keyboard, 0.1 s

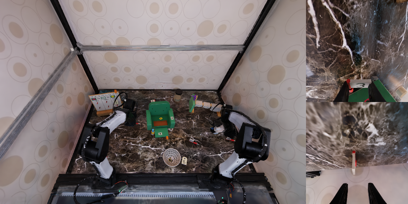R 538 820 390, 52 85 -13, 25 -1 97, 31. L -136 812 494, 11 93 36, 13 -38 92, 31. Camera 884, 0 77 64, 100 -1 0

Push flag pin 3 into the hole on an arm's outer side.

L> d6 f3 s2 k1 e1 x31
